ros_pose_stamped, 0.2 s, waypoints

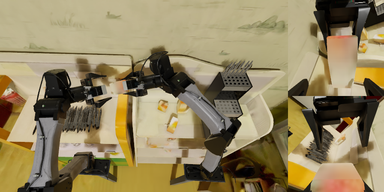R 274 122 386, 0 93 -37, 78 23 58, 53. L 260 197 392, 55 -77 -32, -72 -25 -64, 91. Camera -106 34 910, 54 0 -84, 5 -100 2
right_pose: {position: {x: 0.2738, y: 0.1224, z: 0.3864}, orientation: {x: -0.357, y: -0.746, z: -0.506, w: 0.245}}
right_gripper: {position: 0.0533}
left_pose: {position: {x: 0.2603, y: 0.1975, z: 0.3917}, orientation: {x: 0.537, y: -0.610, z: 0.579, w: 0.059}}
left_gripper: {position: 0.0909}

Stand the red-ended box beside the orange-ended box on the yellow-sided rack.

right_pose: {position: {x: 0.2672, y: 0.1236, z: 0.3987}, orientation: {x: -0.341, y: -0.746, z: -0.514, w: 0.252}}
right_gripper: {position: 0.0133}
left_pose: {position: {x: 0.2584, y: 0.1976, z: 0.3791}, orientation: {x: 0.563, y: -0.604, z: 0.560, w: 0.074}}
left_gripper: {position: 0.0920}
